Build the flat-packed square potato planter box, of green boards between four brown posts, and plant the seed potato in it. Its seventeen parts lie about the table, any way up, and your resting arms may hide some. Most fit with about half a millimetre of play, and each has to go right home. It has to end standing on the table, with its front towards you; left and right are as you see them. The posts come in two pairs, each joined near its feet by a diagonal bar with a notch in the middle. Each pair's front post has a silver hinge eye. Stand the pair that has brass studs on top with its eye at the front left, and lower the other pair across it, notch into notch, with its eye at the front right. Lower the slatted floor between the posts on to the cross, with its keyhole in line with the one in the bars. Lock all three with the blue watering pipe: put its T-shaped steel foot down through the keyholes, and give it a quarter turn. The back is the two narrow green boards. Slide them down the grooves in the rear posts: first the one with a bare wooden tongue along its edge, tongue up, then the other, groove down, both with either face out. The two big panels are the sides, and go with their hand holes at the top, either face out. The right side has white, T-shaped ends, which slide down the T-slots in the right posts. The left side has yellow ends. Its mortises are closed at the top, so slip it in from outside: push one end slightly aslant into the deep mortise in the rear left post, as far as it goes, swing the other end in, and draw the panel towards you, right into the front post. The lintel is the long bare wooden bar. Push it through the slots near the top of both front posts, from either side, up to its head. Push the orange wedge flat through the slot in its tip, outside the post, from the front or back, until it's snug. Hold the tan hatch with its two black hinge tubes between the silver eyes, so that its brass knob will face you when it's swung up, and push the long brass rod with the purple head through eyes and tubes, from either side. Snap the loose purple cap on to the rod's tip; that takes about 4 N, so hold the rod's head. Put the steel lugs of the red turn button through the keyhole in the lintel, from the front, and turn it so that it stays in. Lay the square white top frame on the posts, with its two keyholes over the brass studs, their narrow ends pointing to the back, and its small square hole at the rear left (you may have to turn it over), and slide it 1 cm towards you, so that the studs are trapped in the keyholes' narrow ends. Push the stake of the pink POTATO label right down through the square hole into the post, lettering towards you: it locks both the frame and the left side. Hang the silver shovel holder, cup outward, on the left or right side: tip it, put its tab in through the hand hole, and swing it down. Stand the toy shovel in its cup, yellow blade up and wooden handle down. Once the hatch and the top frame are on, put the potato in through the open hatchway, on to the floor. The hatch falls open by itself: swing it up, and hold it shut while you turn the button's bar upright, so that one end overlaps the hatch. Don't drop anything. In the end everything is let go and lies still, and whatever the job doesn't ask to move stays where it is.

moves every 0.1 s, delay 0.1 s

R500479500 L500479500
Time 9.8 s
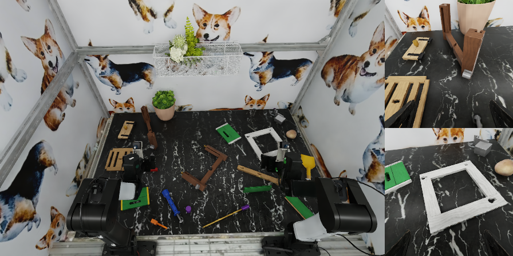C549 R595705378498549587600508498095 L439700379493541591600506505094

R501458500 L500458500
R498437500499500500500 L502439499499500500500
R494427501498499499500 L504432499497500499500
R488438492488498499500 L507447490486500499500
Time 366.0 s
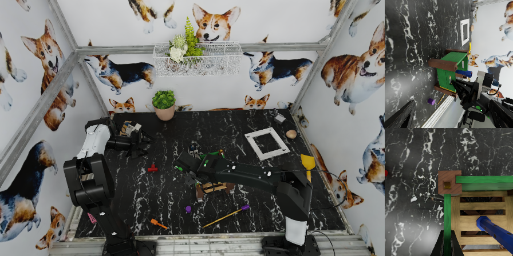C549 R502695350487586549597501524008 L456672369585549518550413505094

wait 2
R501501497501500500494
R501502494
R502501495500498500494
R503501499499497499494
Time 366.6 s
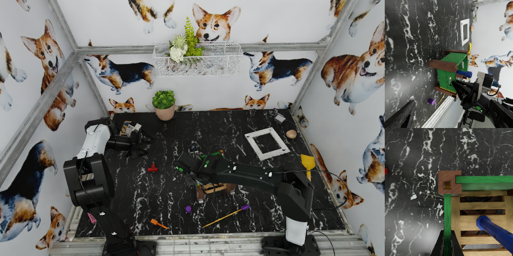C549 R502694349487586549597501525008 L456672369585549518550413505094

R501500502499499499494
R499500502499501499494
R499501499500500499494
R501501497
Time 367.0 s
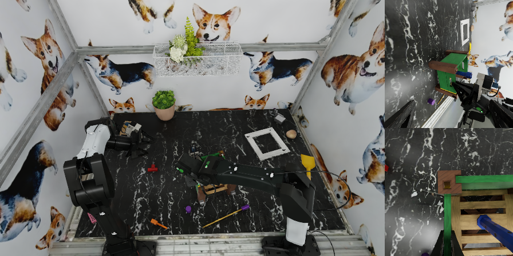C549 R503694348486587548597501525008 L456672369585549518550413505094

R501501495501499500494
R502502493
R502502495
hold
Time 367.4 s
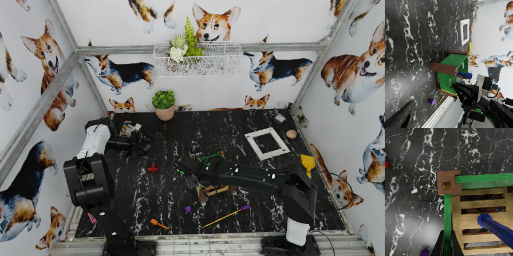C549 R503694346486587547597502526008 L456672369585549518550413505094

R499502503
R499502503
R499502503
R499501503
R499502503
R499501503
R499501503
R499501503
R499501503
R499501503
R499501503
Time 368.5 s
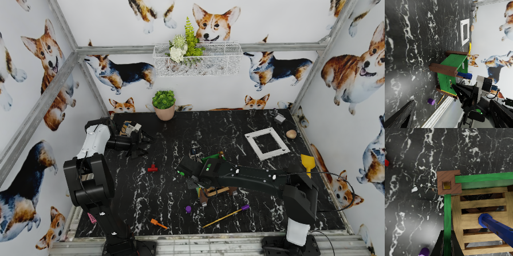C549 R503694345486587547596501526008 L456672369585549518550413505094

R498500505502501500494
R496500507503503501494
R497500508501504500494
R497500510500504500494
R497500508500502500494
R496499506501499500494
R498499504502496500494
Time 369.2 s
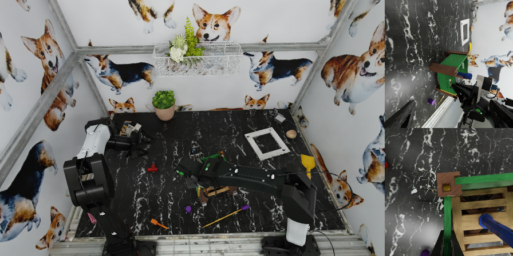C549 R503695346487587548597501525008 L456672369585549518550413505094

R501499502502492501494
R502500499501492501494
R502499496500492501494
R503499494499493500494
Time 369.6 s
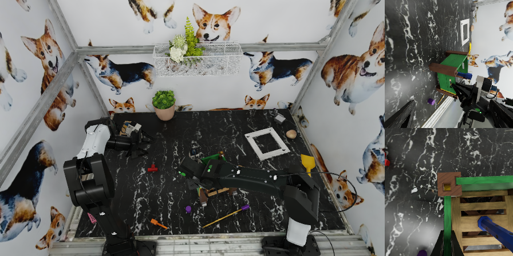C549 R503695346484586549595501530008 L456672369585549518550413505094

R502498494498494500494
R502498495498495500494
R501498495497497500494
R501498495497497500494
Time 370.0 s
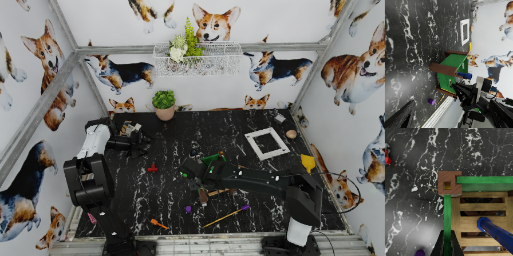C549 R504695346483585550595500532008 L456672369585549518550413505094

R501498495497497500494
R501498495497497500494
R501498496497498500494
R500498496
R500499496
